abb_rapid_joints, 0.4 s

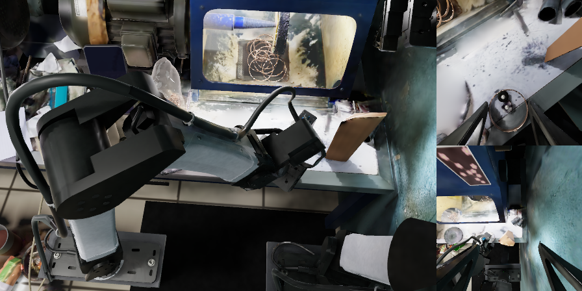R joints -13 78 100 -84 -6 -10, 279 -256 323, 49 0 -87, -2 -100 -1, 92. L joints -62 105 50 -5 -14 -22, 226 -123 16, 45 -32 -83, -58 -81 0, 61. Camera -85 -8 680, 46 3 -89, 7 -100 0
T_ROB_R: MoveAbsJ [-13.1,77.7,99.8,-83.6,-5.9,-10.2], vmax, fine, tool0;
T_ROB_R: g_MoveTo 91.8;
T_ROB_L: MoveAbsJ [-61.5,105.1,50.5,-5.2,-13.8,-22.3], vmax, fine, tool0;
T_ROB_L: g_MoveTo 60.6;

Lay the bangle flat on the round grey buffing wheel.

T_ROB_L: MoveAbsJ [-58.3,91.0,46.6,-8.0,-13.6,-20.4], vmax, fine, tool0;
T_ROB_L: g_MoveTo 47.9;
